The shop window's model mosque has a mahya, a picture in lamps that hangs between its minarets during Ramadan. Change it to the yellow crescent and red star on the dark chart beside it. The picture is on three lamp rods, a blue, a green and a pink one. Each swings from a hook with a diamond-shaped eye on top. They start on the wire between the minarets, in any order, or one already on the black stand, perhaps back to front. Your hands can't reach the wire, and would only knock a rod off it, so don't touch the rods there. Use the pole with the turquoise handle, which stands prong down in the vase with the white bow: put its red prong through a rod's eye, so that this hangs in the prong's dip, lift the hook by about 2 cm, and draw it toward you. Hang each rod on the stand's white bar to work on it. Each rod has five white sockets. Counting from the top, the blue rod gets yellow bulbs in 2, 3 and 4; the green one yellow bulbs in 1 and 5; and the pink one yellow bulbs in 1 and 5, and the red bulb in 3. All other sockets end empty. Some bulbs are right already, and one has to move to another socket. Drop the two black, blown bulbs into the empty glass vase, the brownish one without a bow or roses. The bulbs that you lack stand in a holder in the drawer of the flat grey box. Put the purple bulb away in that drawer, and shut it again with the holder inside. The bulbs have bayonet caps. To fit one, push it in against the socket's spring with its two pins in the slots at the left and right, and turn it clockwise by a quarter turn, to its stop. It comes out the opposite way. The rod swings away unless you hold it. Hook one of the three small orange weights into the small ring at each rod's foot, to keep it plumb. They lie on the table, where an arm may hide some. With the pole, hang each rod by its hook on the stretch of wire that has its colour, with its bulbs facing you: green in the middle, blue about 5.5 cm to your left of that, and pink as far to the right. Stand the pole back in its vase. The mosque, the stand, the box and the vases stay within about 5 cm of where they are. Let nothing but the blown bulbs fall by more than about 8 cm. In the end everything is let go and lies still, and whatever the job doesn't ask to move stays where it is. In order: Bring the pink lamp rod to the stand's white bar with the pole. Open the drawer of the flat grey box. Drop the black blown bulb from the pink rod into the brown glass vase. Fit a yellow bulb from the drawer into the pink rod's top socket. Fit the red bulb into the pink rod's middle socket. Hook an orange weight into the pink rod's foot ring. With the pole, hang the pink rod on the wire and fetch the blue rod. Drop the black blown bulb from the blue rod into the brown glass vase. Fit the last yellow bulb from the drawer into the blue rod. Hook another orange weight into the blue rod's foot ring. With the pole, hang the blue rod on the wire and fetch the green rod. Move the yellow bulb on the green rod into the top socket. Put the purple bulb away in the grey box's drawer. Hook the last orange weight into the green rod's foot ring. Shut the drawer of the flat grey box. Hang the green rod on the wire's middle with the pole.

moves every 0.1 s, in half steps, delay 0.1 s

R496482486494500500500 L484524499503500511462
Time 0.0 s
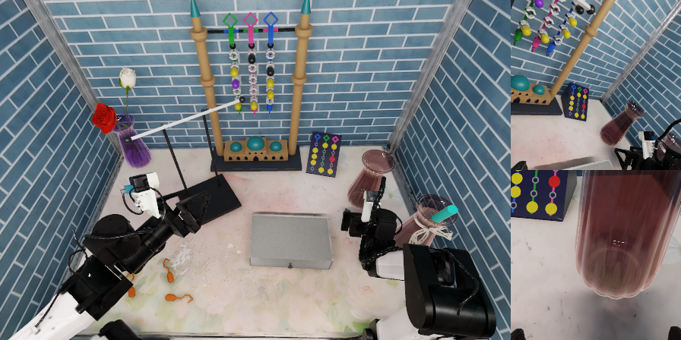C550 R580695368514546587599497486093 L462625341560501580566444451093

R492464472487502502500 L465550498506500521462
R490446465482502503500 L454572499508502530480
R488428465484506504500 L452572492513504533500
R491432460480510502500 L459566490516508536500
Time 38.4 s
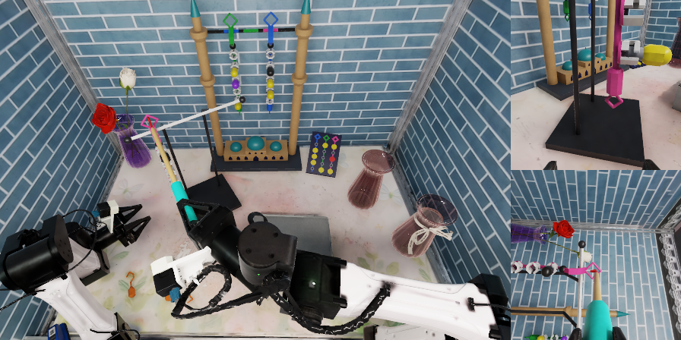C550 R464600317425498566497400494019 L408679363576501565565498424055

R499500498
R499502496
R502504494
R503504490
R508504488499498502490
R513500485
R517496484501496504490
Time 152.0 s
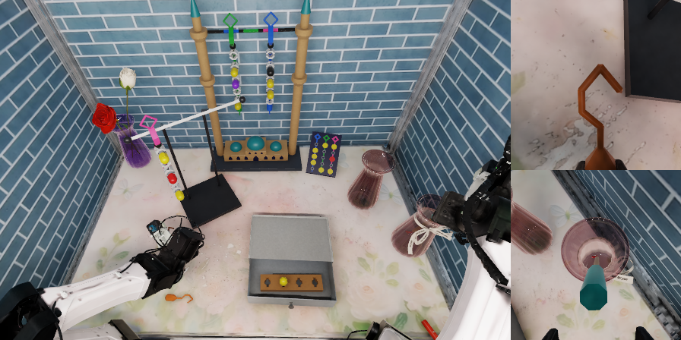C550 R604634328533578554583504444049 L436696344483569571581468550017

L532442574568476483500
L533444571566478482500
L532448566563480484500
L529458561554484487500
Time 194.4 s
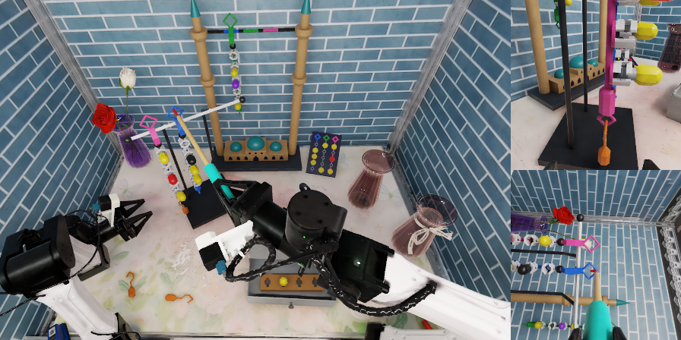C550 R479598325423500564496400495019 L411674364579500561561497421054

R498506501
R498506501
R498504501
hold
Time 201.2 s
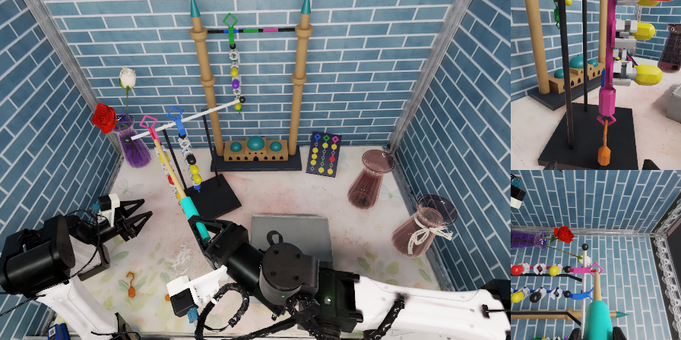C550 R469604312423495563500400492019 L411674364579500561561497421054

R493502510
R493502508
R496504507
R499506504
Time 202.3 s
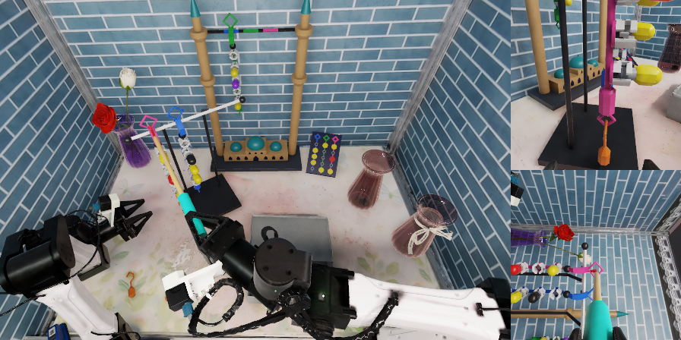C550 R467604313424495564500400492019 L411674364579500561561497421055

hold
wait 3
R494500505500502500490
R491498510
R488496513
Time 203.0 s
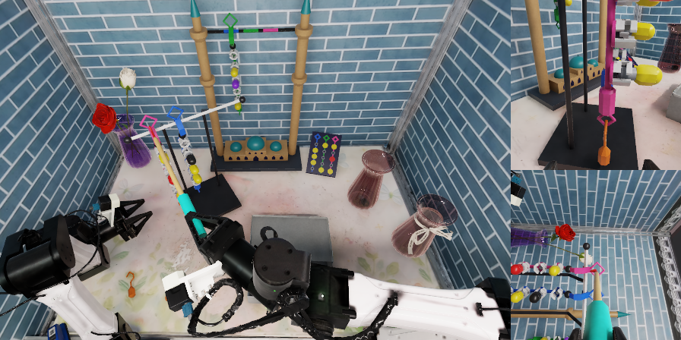C550 R467605313424496564499400493019 L411674364579500561561497421055

R489494515500504500490
R489492515
R489492515501504502490
R493496510
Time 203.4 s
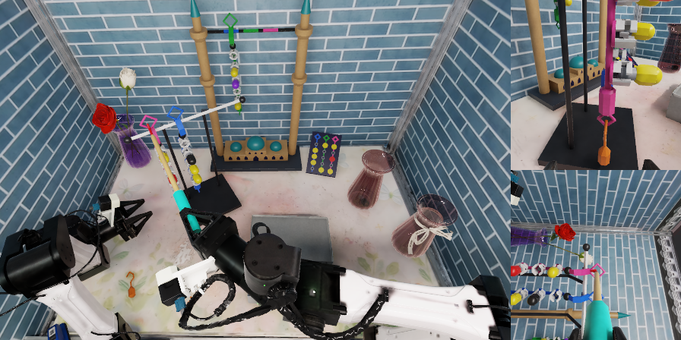C550 R465604315424496565498400493019 L411674364579500561561497421055

R493496510
R492492512501504502490
R492492512
R493494510
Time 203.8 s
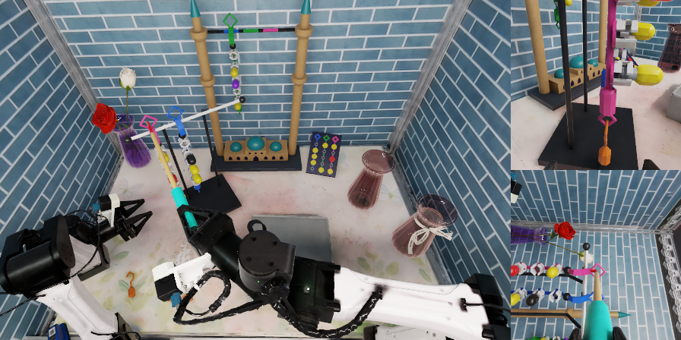C550 R463604317425496566498400493019 L411674364579500561561497421055

R493496508
R496496507
R496498505
R499498504
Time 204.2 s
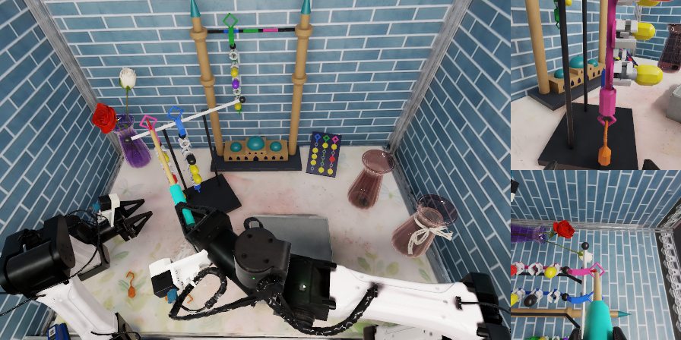C550 R462604318426496567498400493019 L411674364579500561561497421055

R499498504
R499498504
R499498504
R501498504
R501496502
hold
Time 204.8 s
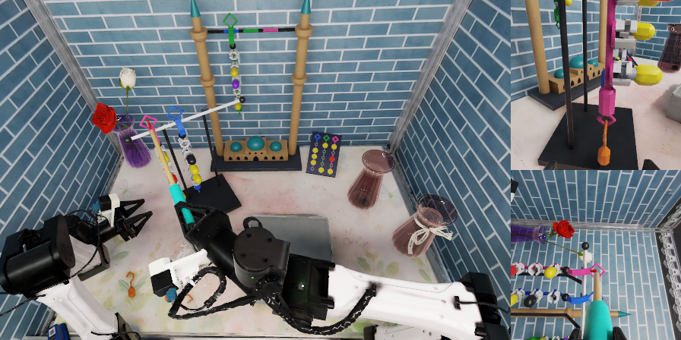C550 R462604318426496567499400493019 L411674364579500561561497421055

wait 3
R501490498
R501482498501500502490
R501476498501500504490
R501474498
R499478498501500504490
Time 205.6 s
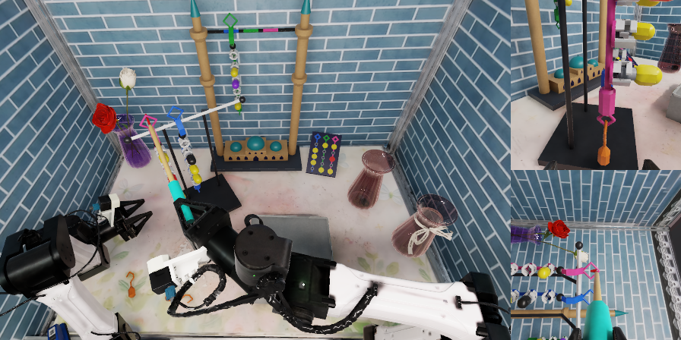C550 R462601318426494567501400492019 L411674364579500561561497421055

R498480499
R498478499501500504490
R501472498502500507490
R503470497502500507490
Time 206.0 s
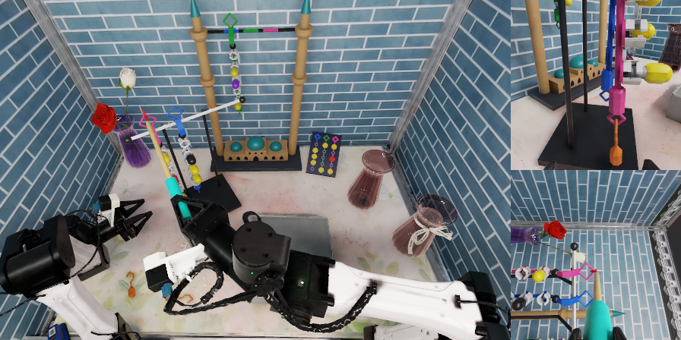C550 R462599319426493567502400492019 L411674364579500561561497421055

R505468497502500507490
R506468495502500507490
R507472496502500507490
R507474496502500507490
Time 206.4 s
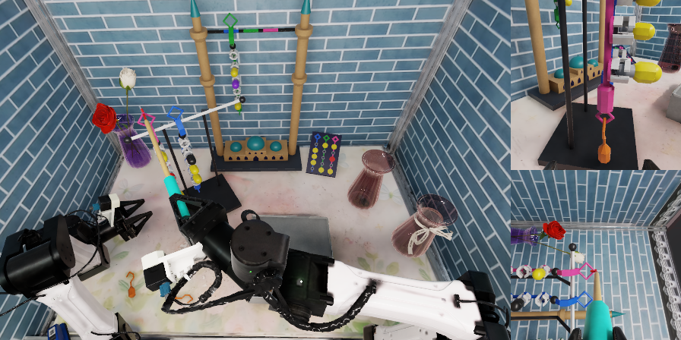C550 R461598319426493567502400492019 L411674364579500561561497421055

R507476496502500507490
R506476495502500507490
R506476495502500507490
R507478498502500507490
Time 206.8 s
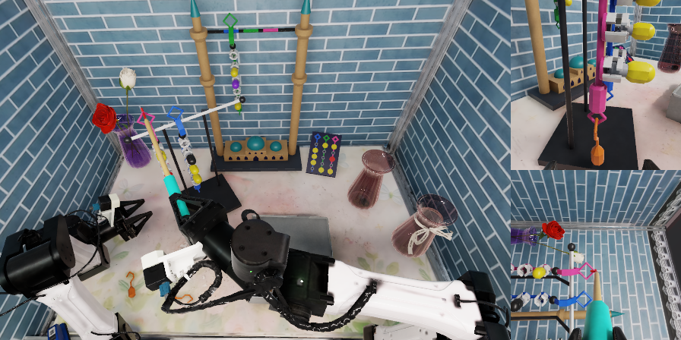C550 R461597319426493567502400492019 L411674364579500561561497421055

R506484500
R504490499
R505490497
R504490499
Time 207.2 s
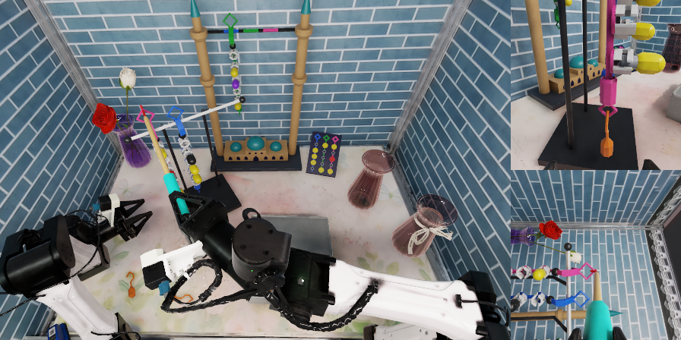C550 R461596319426492567503400492019 L411674364579500561561497421055

R504490499
R504492499
R502494499
R504496499
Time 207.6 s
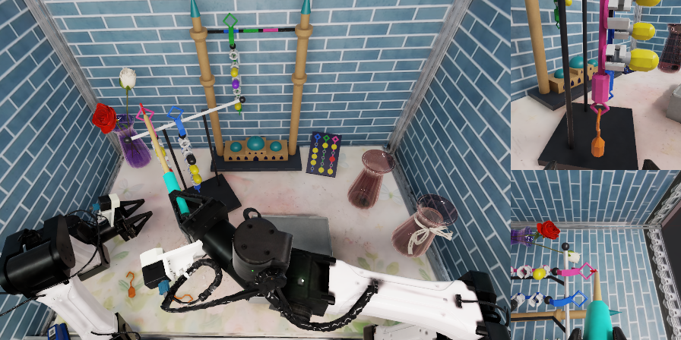C550 R462596319427491567505400491019 L411674364579500561561497421055

hold
hold
hold
hold
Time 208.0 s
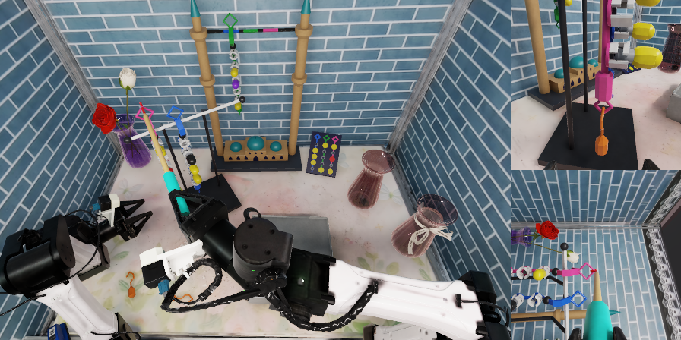C550 R462595319427490567505401491019 L411674364579500561561497421055

hold
hold
hold
R498506499
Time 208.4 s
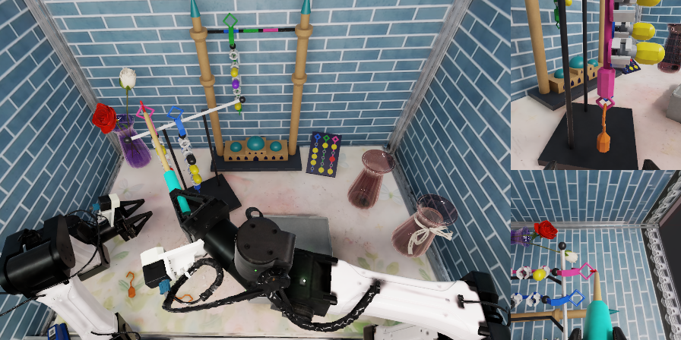C550 R462595319427490567506401491019 L411674364579500561561497421055

R501508498
R504508495
R506508494499500496490
R512510489
R512512483498500493490
R518514476498500493490
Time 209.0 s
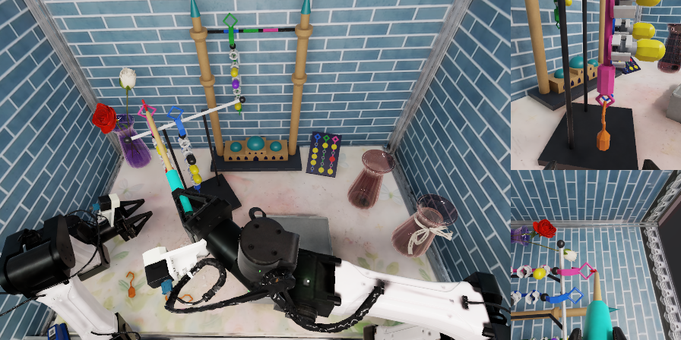C550 R464594318427490568506401491019 L411674364579500561561497421055

R521514473498498493490
R526514470498498493490
R526514468499498491490
R525520466499498489490
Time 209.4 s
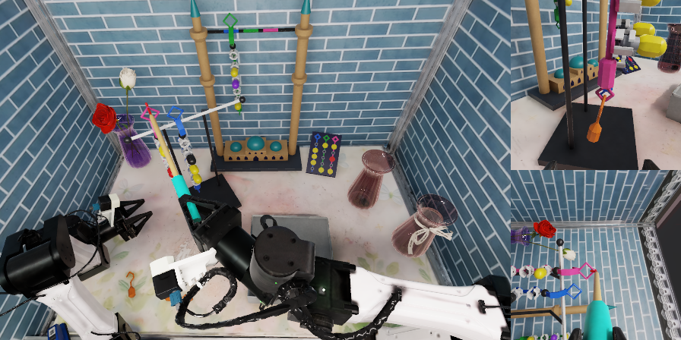C550 R468592314426489567507401491019 L411674364579500561561497421055

R523528465498498485490
R519536464499498483490
R519538464498496480490
R521538467500496481490
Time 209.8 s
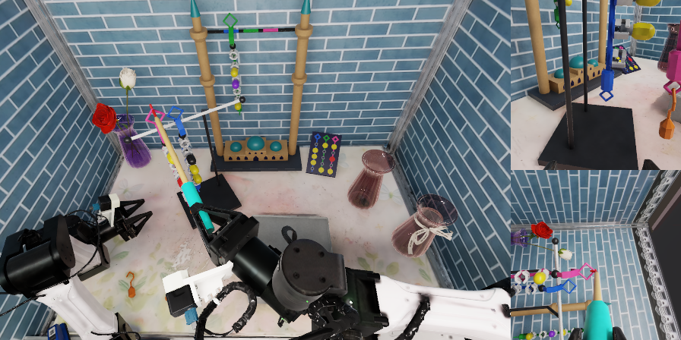C550 R474590307425488565509401491019 L411674364579500561561497421055

R523538472500496481490
R527536479500496481490
R528534483500496479490
R532532491500496479490
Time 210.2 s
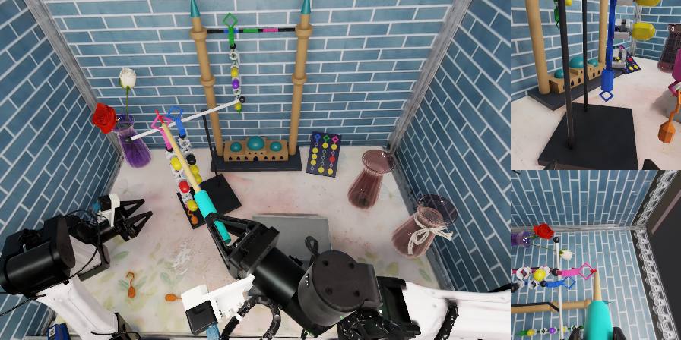C550 R480589303424488563508401492019 L411674364579500561561497421055

R533534495500496479490
R537532503500494479490
R537532509500494479490
R539530516500492479490
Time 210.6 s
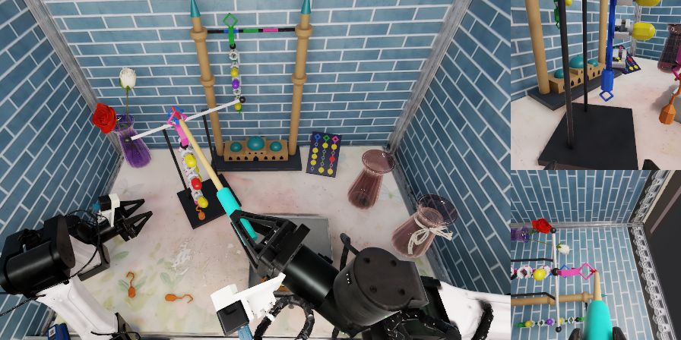C550 R490586303423488563508401491019 L411674364579500561561497421055

R538526520500490481490
R538520520499486483490
R538512518498484485490
R538502514497480489490
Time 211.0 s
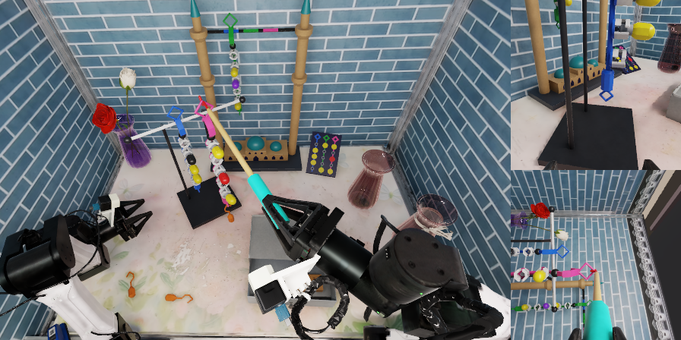C550 R502585309424489564505401489019 L411674364579500561561497421055

R537492509496476493490
R537486509495476496490
R537484509497476497490
R511494499495476496490
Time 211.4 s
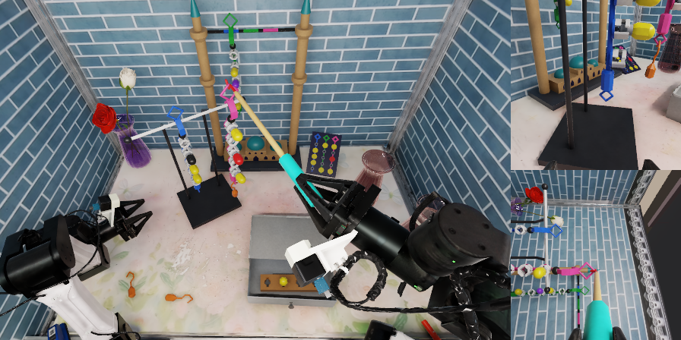C550 R515581315425488565506401488019 L411674364579500561561497421055

R509496505495480496490
R513494512494486498490
R533488529496496499490
R536486538496502499490
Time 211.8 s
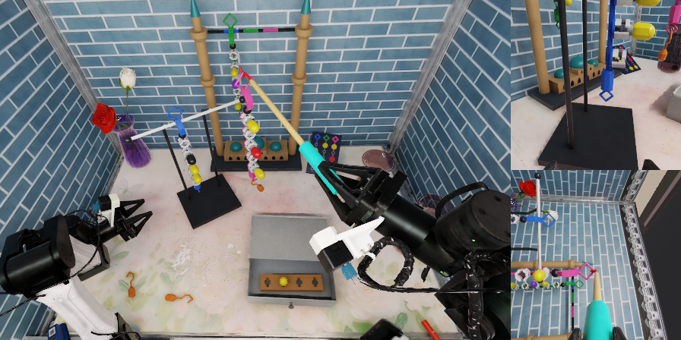C550 R523578318425486565506401486019 L411674364579500561561497421055

R532486545496502499490
R526490552496502501490
R523494568494504500490
R526494579496508501490
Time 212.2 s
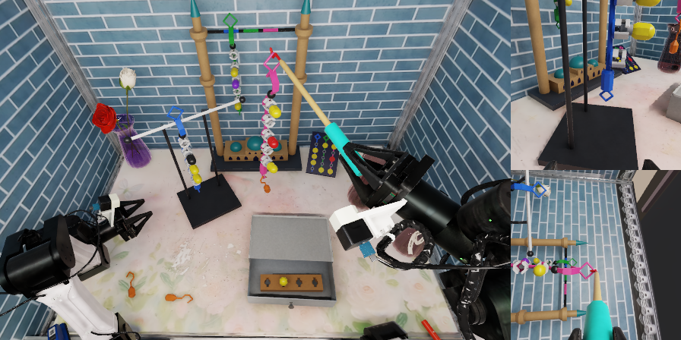C550 R531574324431485571505401484019 L411674364579500561561497421055

R521492567496506501490
R517490574497510503490
R515488580497510503490
R511490568499510504490
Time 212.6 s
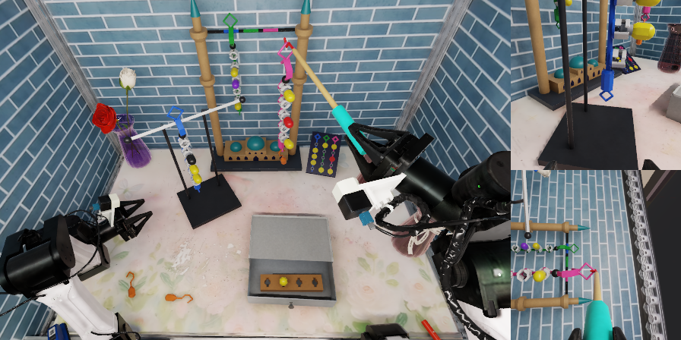C550 R535574334435486575504401485019 L411674364579500561561497421055

R510488578499512504490
R504492589499516504490
R504490575499514502490
R492494581499512502490
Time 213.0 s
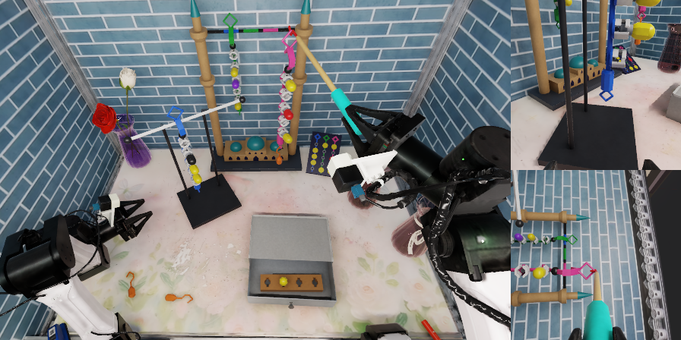C550 R535572344438486577504401485019 L411674364579500561561497421055

R484496587498512501490
R483494576499510502490
R485500585499512502490
R483502589498512501490
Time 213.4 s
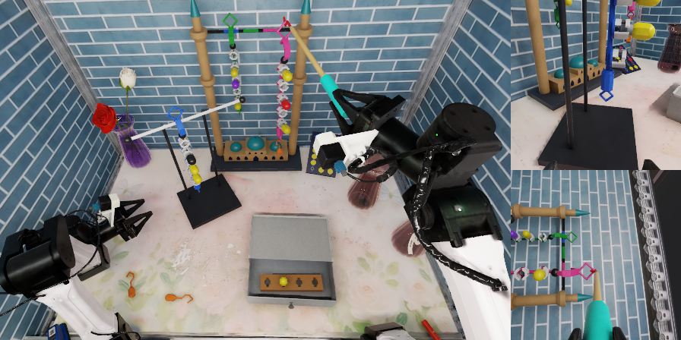C550 R532572354440486579504401486019 L411674364579500561561497421055

R476496593500510500490
R475496595500510500490
R478498587500508500490
R480498580500506500490
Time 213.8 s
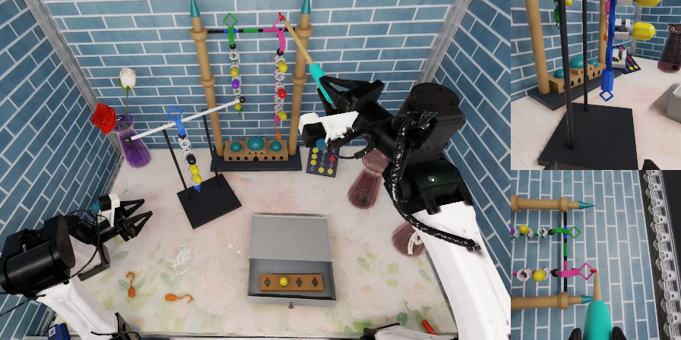C550 R528572366442488581504401487019 L411674364579500561561497421055

R487496557502506501490
R487496548
R489496543
R490494541
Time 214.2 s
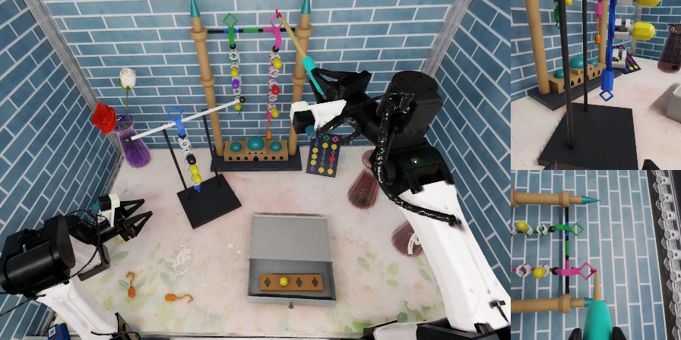C550 R526573374444488582503401488019 L411674364579500561561497421055

R491500543
R490504541
R490504539
R491502537
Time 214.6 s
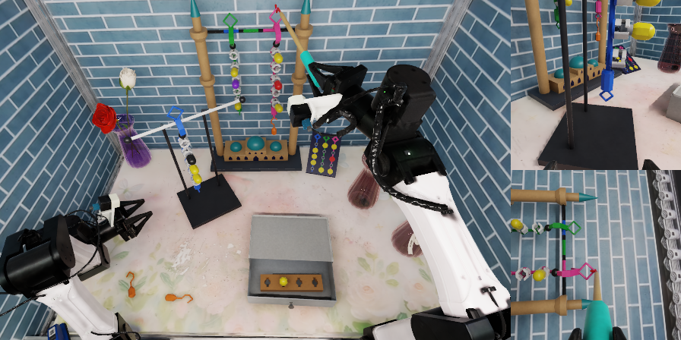C550 R525572378444487582504401487019 L411674364579500561561497421055

R491500535
R491500529
R492502527
R492504527
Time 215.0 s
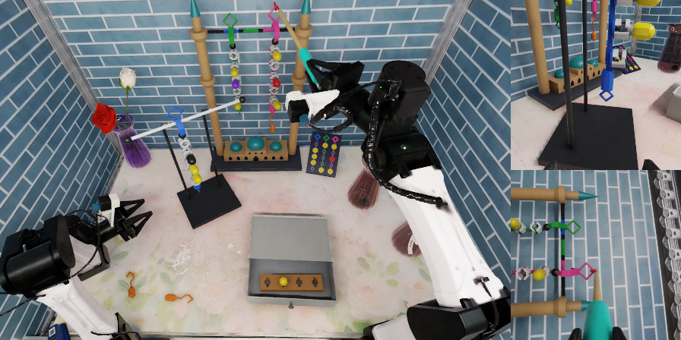C550 R525572380444487582504401487019 L411674364579500561561497421055

R492504527
R492506527
R493506523
R494504521
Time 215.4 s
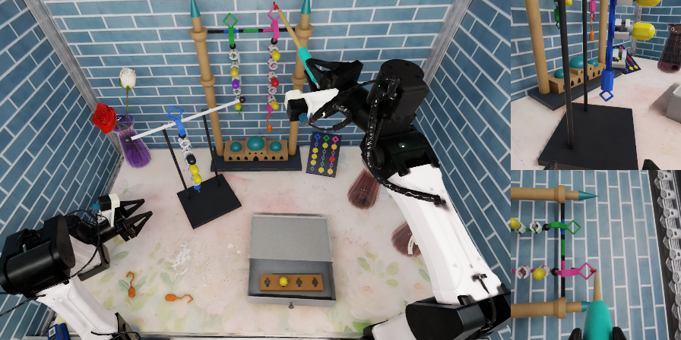C550 R525572381444487582504401487019 L411674364579500561561497421055

R494502519
R494502519
R495506517
R498506512
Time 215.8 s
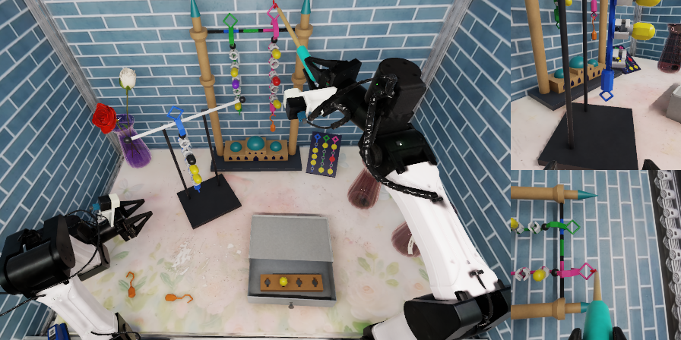C550 R524572382444487582504401487019 L411674364579500561561497421055

R500502506
hold
R501496498
hold
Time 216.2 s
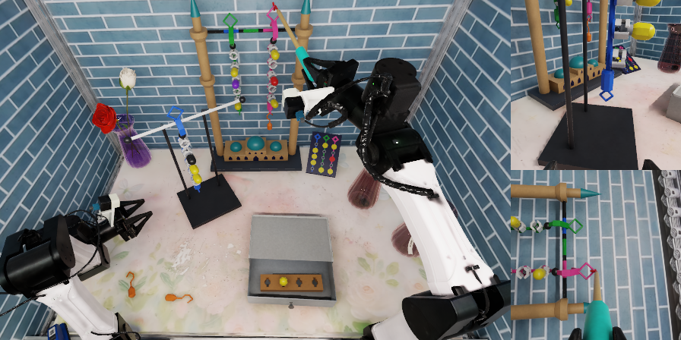C550 R524573384445487582503401487019 L411674364579500561561497421055

hold
hold
hold
hold
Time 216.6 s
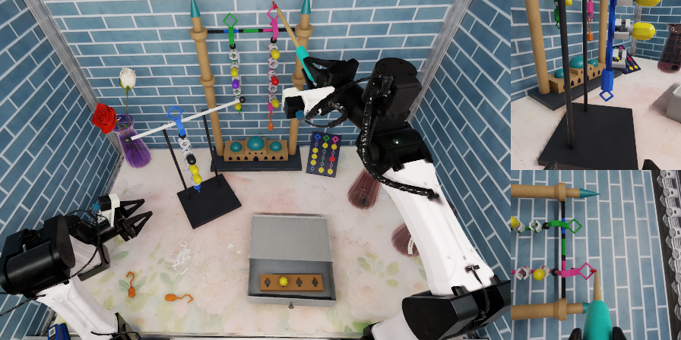C550 R524573384445487582503401487019 L411674364579500561561497421055

hold
hold
hold
hold
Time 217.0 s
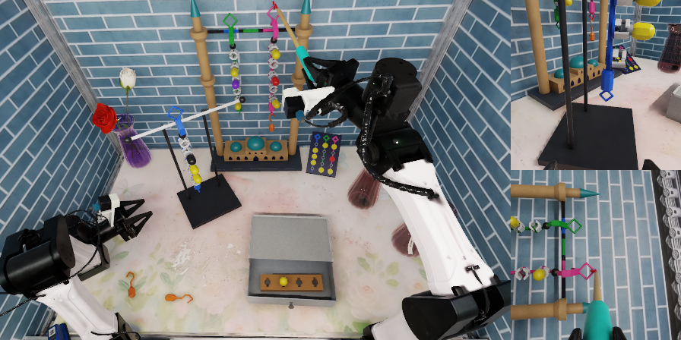C550 R524573384445487582503401487019 L411674364579500561561497421055

hold
hold
hold
hold
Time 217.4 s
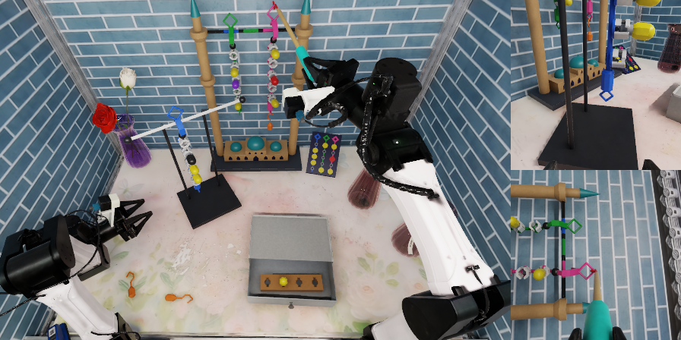C550 R524573384445487582503401487019 L411674364579500561561497421055

hold
hold
hold
R502498501
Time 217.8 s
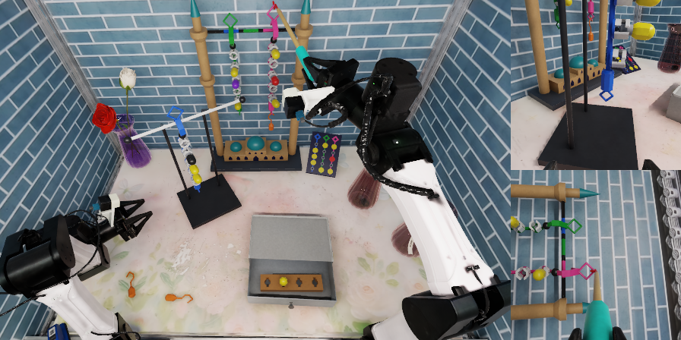C550 R524573384445487582503401487019 L411674364579500561561497421055

R501498502
R503498505
R501498509
R500502515
R497506522
R495512530
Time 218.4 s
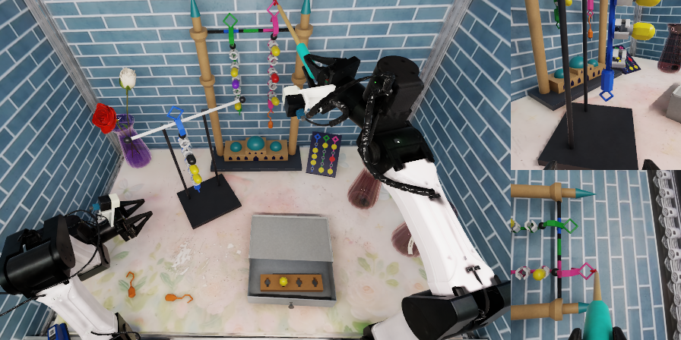C550 R524571383445486582504401485019 L411674364579500561561497421055

R494514534
R493514531
R493510529
R494508527
